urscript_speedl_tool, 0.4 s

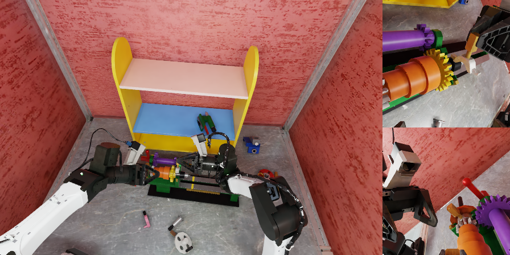R -23 672 418, -99 2 11, 9 67 74, 13. L -126 668 357, 76 55 34, 65 -66 -39, 71. Camera 882, 2 75 66, 100 -3 0

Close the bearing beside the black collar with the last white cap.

speedl(in_tool([-0.003, 0.004, 0.000, 0.00, 0.00, 0.01]), a=5) # right
rq_move(255) # right
speedl(in_tool([0.000, 0.000, 0.000, 0.00, 0.00, 0.00]), a=5) # left
rq_move(62) # left
